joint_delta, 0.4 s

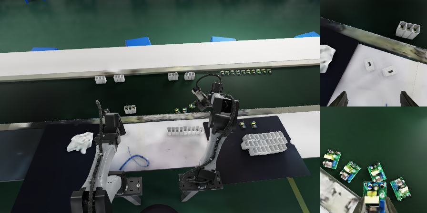R joints -18 121 76 -20 -28 -47, 469 -272 72, 51 33 -80, 57 -82 3, 25. L joints -2 55 34 -30 -14 -16, 269 232 178, 62 22 -75, 33 -94 -1, 66. Camera -157 8 984, 56 -3 -83, -7 -100 -1

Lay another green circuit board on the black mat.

R416410390556500493475 L500500500500500500501
